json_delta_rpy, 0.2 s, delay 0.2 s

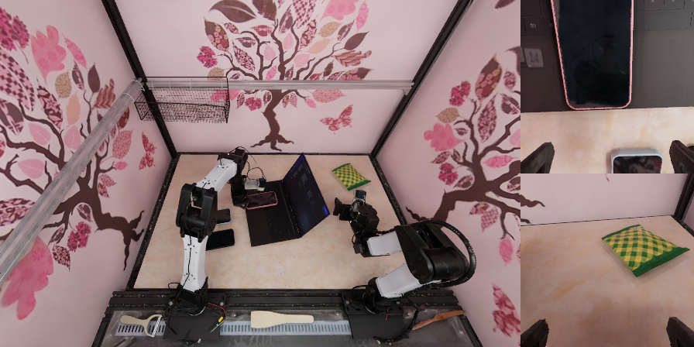R 370 -301 91, 95 -7 -30, -8 -100 -3, 93. L 400 160 83, 2 -15 -99, -99 -14 0, 92. Camera -124 90 870, 64 -1 -77, -1 -100 0

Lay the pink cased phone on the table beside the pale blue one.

{"left": {"position": {"x": 7.2, "y": -15.6, "z": -3.3}, "rotation": {"roll": -0.1, "pitch": 0.1, "yaw": 0.2}, "grip": 1.00}}
